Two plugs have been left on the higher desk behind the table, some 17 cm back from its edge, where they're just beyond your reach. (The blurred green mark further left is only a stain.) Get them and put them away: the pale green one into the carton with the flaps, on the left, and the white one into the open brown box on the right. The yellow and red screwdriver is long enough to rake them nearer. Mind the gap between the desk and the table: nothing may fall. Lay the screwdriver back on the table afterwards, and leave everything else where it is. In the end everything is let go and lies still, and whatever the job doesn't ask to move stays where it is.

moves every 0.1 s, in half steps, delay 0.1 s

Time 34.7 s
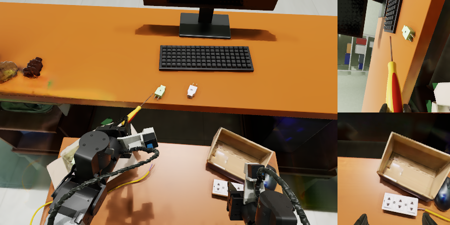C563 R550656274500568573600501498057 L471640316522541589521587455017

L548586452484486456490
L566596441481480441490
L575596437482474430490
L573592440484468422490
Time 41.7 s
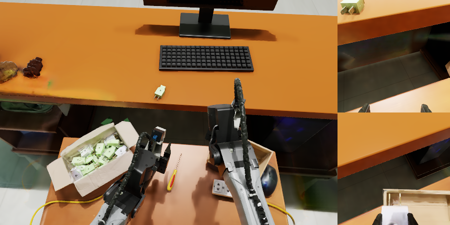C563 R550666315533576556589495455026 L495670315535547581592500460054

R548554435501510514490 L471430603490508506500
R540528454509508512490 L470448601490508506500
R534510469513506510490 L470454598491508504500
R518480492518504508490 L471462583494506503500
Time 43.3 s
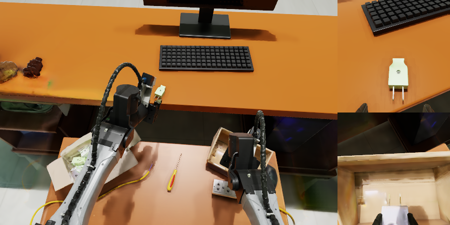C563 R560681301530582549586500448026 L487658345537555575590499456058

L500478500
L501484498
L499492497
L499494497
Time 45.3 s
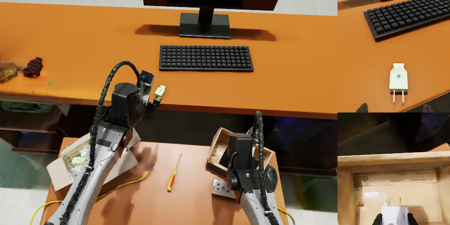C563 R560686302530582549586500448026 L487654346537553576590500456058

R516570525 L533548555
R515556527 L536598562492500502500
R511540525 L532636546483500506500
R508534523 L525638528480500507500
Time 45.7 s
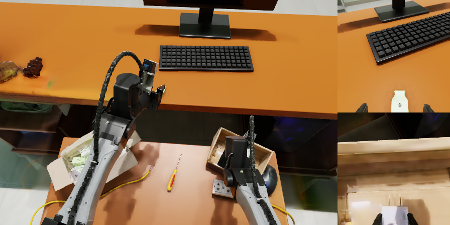C563 R562696303531583547585499447026 L491650354539545580590501456058

R506532517 L514620515483500506500
R505534515 L511594513489498503500
R504526509 L507574511493498501500
R503516506 L507572511493498501500
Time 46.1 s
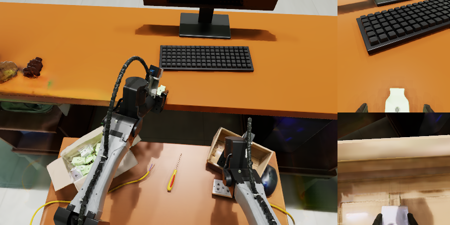C563 R563701305531582548585499447026 L493660356539550577589500455058

R501506505499496502521 L505568507492498502500
R501504505499496502521 L505554507492498502500
R501504503499496502519 L505556507492498502460
R501504503 L505556507492498502460
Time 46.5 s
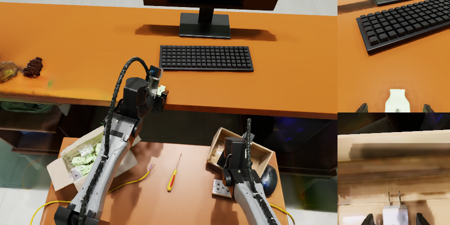C563 R564702306531582549585499447045 L493660356539550578589500455048

R498502503 L506562506491498504461
R496502502 L506562506491498504481
L506564506491498504495
L504558505492500502500
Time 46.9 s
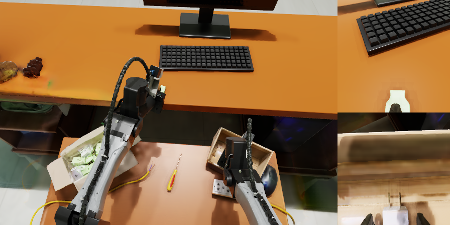C563 R563703306530582549586499449046 L494661357539549578589500455000

L502552501491500504500
L501552498489500503500
R498474499 L496528486486500504500
R496452495 L492506477486500504500
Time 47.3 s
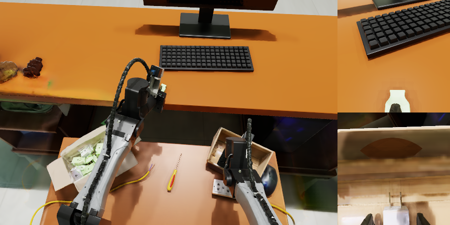C563 R563703306529582549586500449046 L494661358539547579590501455000

R491426488 L488486465485500505500
R488404481 L483466458485500505500
R483376470 L465446441481496505500
R482362462 L449428427478492506500
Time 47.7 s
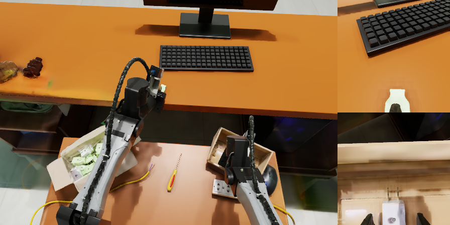C563 R563697304529583547586498449046 L493661356538550578590500456000

R479362444 L419412408473486507500
R479372428 L396396395471480507500
R484396422 L373406387470474508500
R491412426 L356418381471470507500
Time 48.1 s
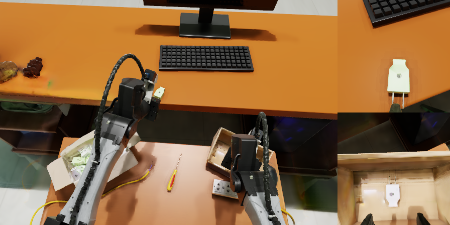C563 R561679299528582550586501450046 L486659344532566568592497460000

R496444447 L357458379471470507500
R497466464 L366486384473472507500
R497478477 L377504393475474507500
R497480485 L383508399479474509500
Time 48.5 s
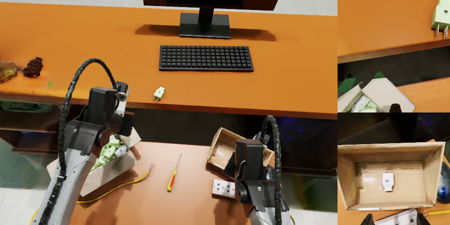C563 R560672293528583548586500450046 L465661326518582554597496475000

R497478489 L384504404482474508500
R496476491 L386496405484476507500
R498476492 L402484421490478506500
R500478496 L416480434493482505500
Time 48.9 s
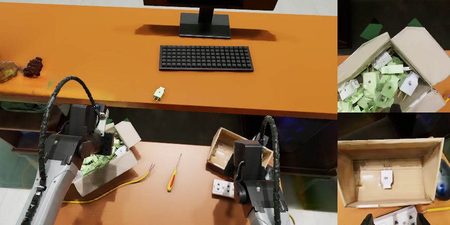C563 R560671291529583548586499449046 L445672308506593536599497490000

R504486498 L449466460502490504500
R502496501 L472458477508494502500
L487450490513498501500
L491444495516498500500
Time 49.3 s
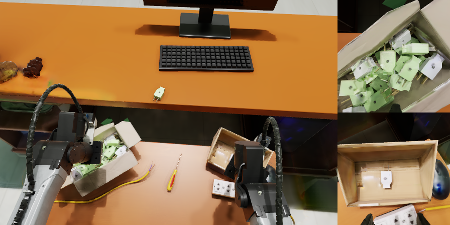C563 R560669291530582549585500448046 L440675304503595531600499494000

L490444497516498500500
L490444497516498500500
L491448500514498499500
L493464501512500500500
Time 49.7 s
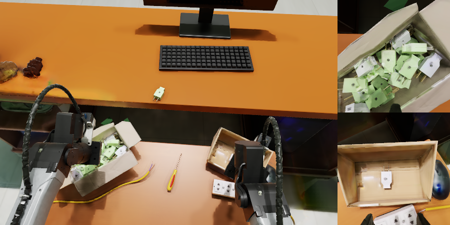C563 R560669291530582549585500448046 L440670303503593535600499494000

L495484501
hold
L501504503
L501504503
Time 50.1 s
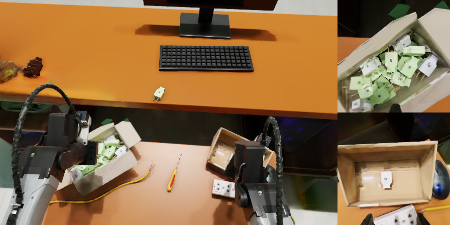C563 R560669291530582549585500448046 L439668303503592538600499495000

hold
hold
hold
hold
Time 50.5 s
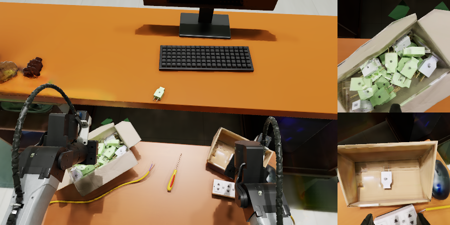C563 R560669291530582549585500448046 L439668303503592539600499494000

hold
L523496520505504499514
L547488538514510496509
L583476568527518493516
L612468594538524490508
L629460613546528487518
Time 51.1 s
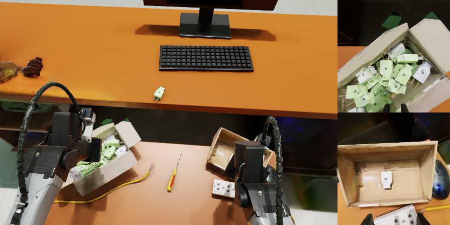C563 R560669291530582549585500448046 L444666307505590544600499490015

L634454620550530485513
L634450625551530483519
L637446624553532484513
L637444619553532484518
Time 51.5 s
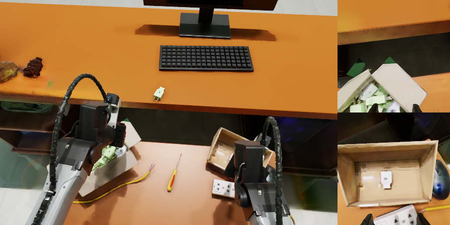C563 R560669291530582549585499448046 L463662323517578560597498476039

L637444615553532484512
L621448599547528486513
L604452584542526487507
L571462554528518491500
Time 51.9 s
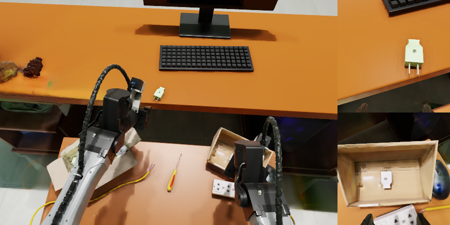C563 R560669291530582549585499448046 L480658339530562573593499462059

L545468530518512492500
L529478514512508495500
L525482509509506496500
L523484508506506497500
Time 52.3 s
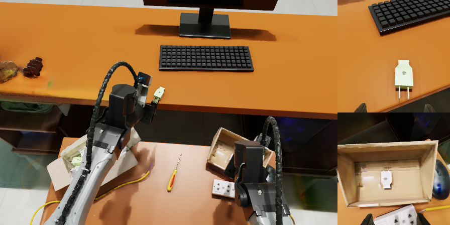C563 R560669291530582549585499448046 L485655344534556576591500459060

L524486507506506497500
L522490506505506496500
L515502502
L508506502
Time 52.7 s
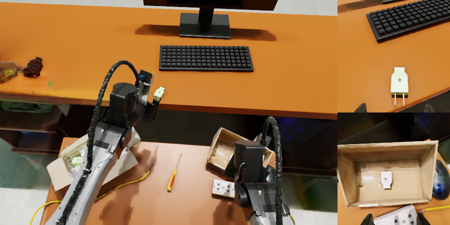C563 R560669291530582549585500448046 L487653344537553576590500456060

L501504503
hold
L497496501
L497496501
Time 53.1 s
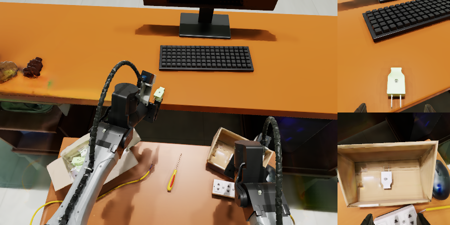C563 R560669291530582549585500448046 L488654345538553576590499456060

hold
hold
hold
hold
